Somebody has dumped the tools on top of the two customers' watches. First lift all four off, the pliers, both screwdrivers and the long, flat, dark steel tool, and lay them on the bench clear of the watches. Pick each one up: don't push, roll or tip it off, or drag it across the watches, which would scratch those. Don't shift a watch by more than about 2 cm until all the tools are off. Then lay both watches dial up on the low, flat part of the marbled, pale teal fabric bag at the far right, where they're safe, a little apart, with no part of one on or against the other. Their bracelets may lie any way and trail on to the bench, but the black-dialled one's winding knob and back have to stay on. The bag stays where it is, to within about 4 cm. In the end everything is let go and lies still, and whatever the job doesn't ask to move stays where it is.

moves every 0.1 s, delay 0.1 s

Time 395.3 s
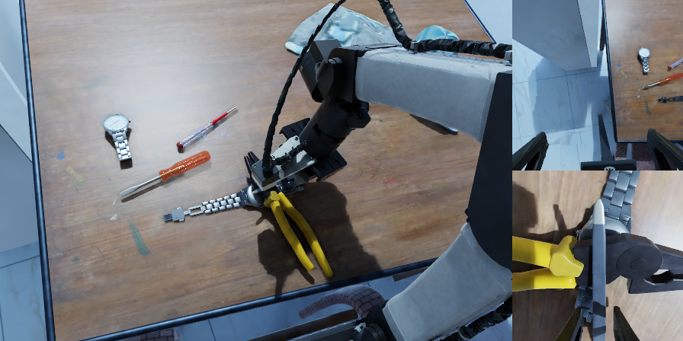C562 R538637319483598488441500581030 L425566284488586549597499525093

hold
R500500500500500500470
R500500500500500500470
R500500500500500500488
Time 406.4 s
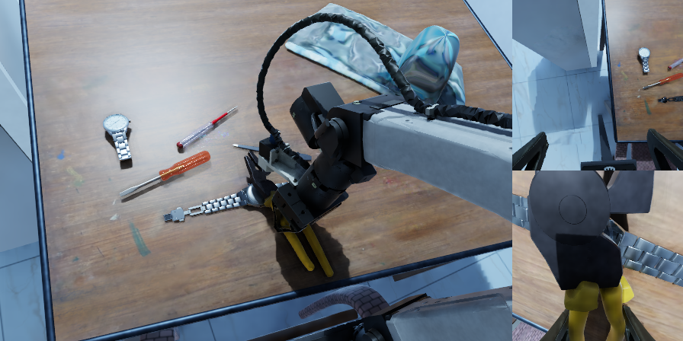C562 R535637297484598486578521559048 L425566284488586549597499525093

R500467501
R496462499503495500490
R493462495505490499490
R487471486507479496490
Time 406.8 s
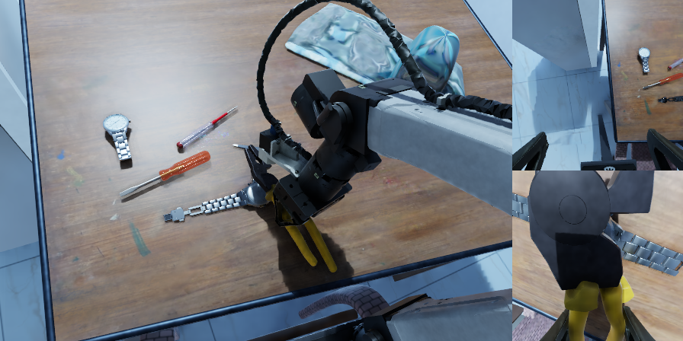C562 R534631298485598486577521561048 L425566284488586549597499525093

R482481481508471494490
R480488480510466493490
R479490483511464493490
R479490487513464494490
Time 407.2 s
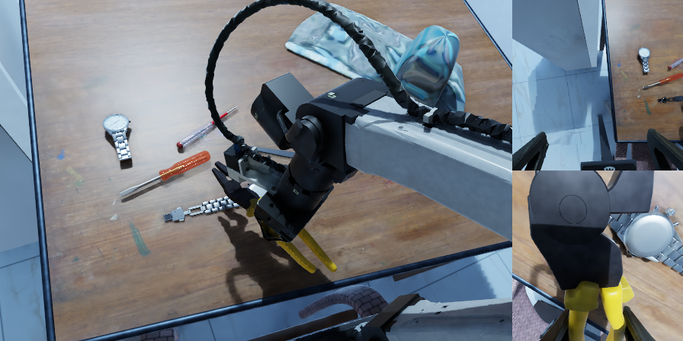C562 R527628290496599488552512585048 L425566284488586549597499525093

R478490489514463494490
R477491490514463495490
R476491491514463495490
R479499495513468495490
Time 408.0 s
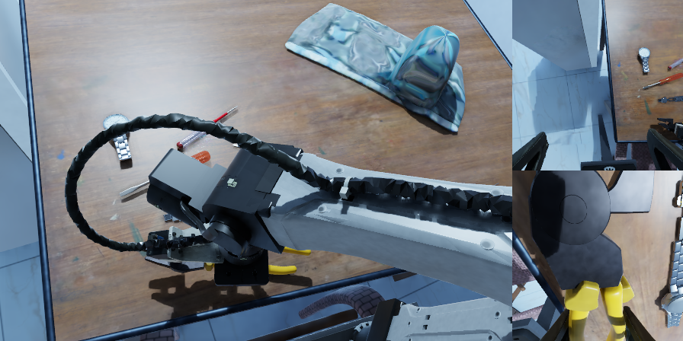C562 R516631281509599505493495600048 L425566284488586549597499525093

R499519507505497501490
R496511507504498502490
R495506507504499503490
R496502506504499502490
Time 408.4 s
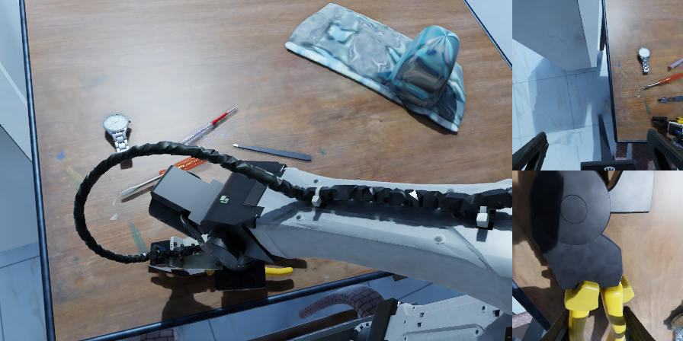C562 R516638281510599507490494599048 L425566284488586549597499525093

R499500505503499501490
R500499504503499501522
R500499504503499501522
R500499504503499501520
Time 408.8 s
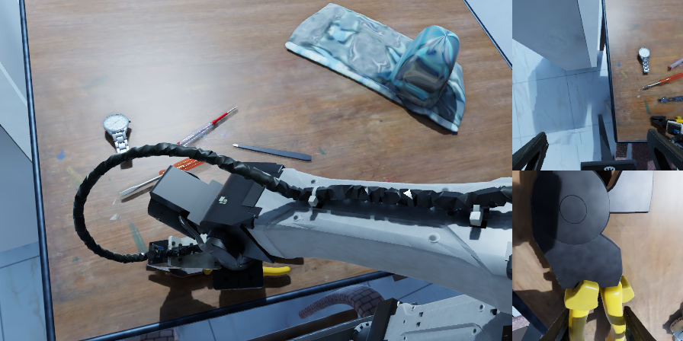C562 R515638282509599508490493599058 L425566284488586549597499525093

R502499503
R503499502
R503499501
R502498501
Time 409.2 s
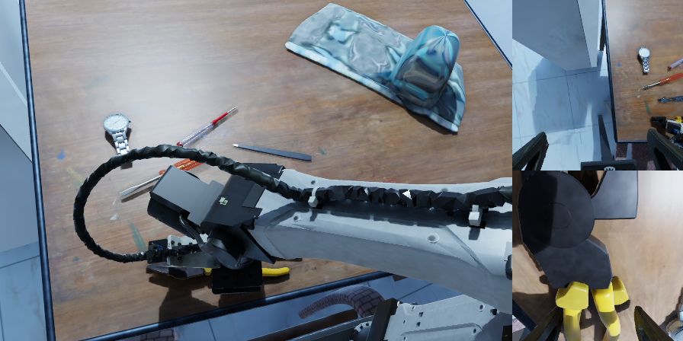C562 R515639283508599509489492599069 L425566284488586549597499525093

R501498500
R500498500
hold
hold
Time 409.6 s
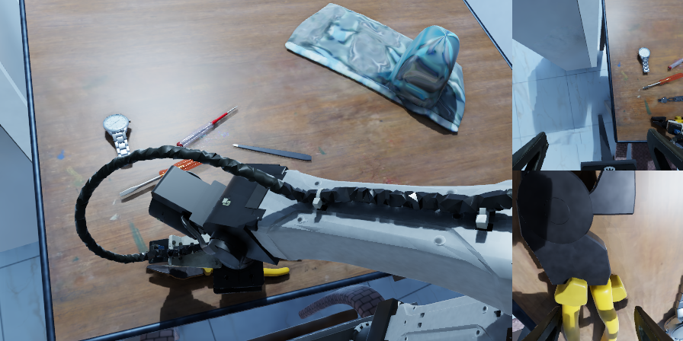C562 R515638283508599510489491599069 L425566284488586549597499525093

hold
R501493499
R501485499
R501472501
R500462503499500501500
R512466517497497508494
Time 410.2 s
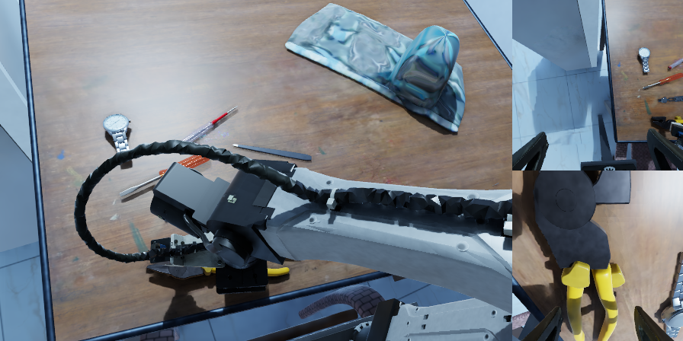C562 R516634283507599511489490599069 L425566284488586549597499525093

R527475528494494514494
R544489541490489522487
R548498545487483527491
R544503546487477533486
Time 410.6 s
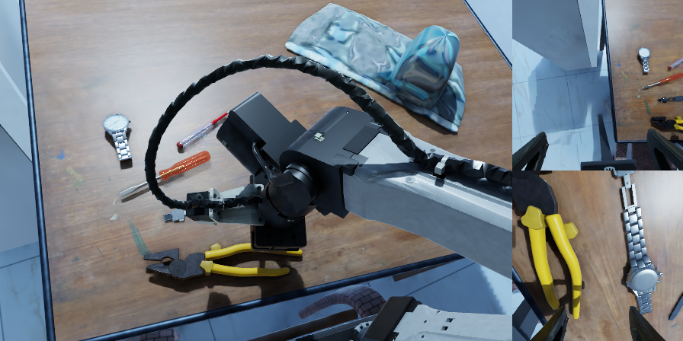C562 R530626297490599506494494600055 L425566284488586549597499525093

R536503548489472537491
R524500543492471537489
R515495539495473536494
R507492524498478529495
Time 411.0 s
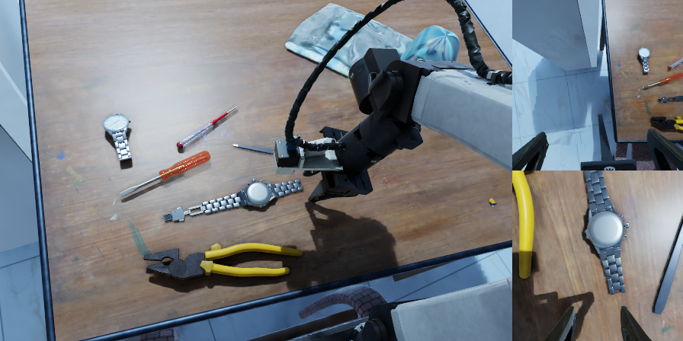C562 R545630313466594492483502599042 L425566284488586549597499525093

R501491512497483524500
R496492500497489516500
R493493495496494512500
R493495493496497508500
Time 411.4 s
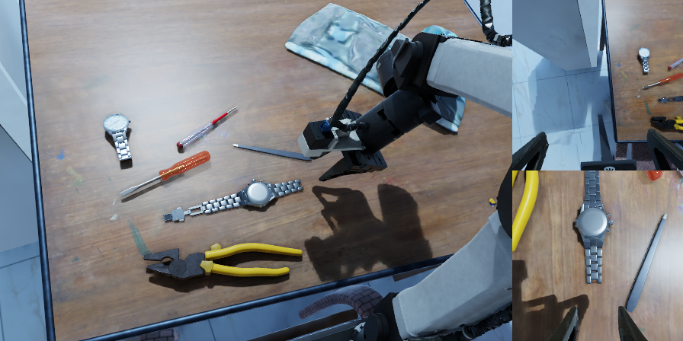C562 R548629320452586485467497594039 L425566284488586549597499525093

R495496495496499506500
R496497496496501505500
R496497497495501505500
R497498498496502504500
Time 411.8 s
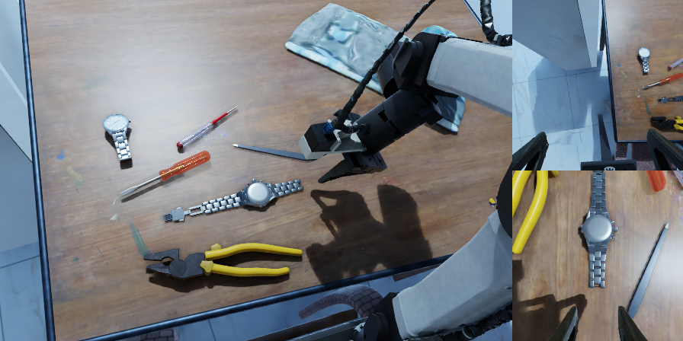C562 R547628318449584483465497593039 L425566284488586549597499525093

R498499499497501503500
hold
hold
hold
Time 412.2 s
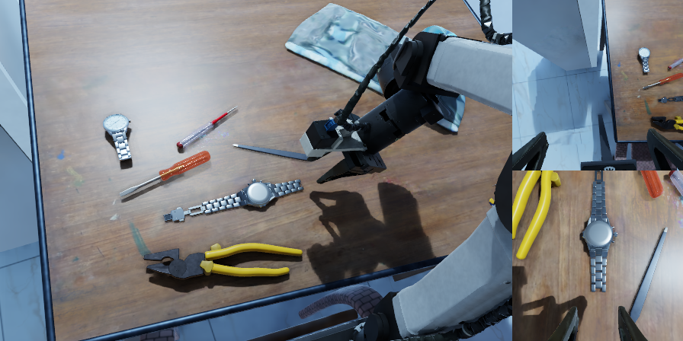C562 R546628318446582481465499594039 L425566284488586549597499525093

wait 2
R499505500
R498509499
R495517498
R493523498
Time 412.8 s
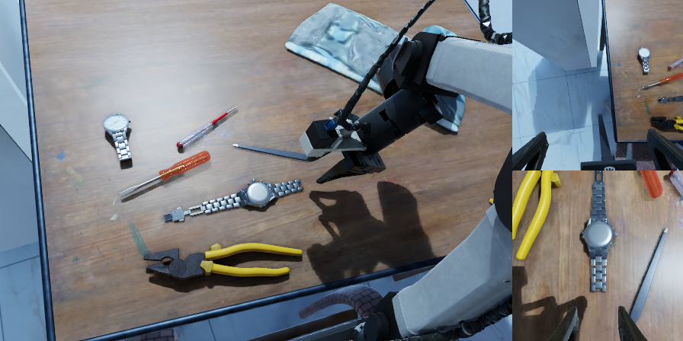C562 R546628318446582481465499594039 L425566284488586549597499525093

R492525497
R493519499
R493515500
R493514501
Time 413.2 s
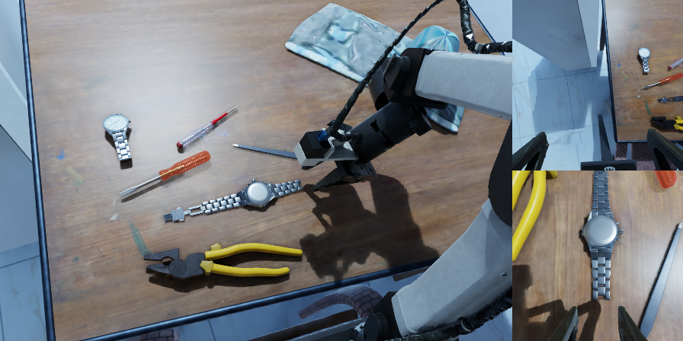C562 R545634317446582481466500594039 L425566284488586549597499525093

R493514499
R493515498
R493514498
R494511498
